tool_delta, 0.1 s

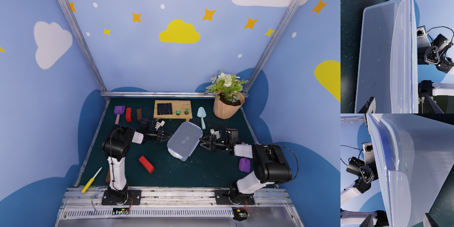R 219 795 416, -90 32 30, 27 95 -18, 52. L 17 805 458, 97 22 3, 22 -97 -14, 51. Camera 880, 2 78 63, 100 -2 0

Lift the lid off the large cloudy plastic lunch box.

R511502505498505502499 L501503505500500502499
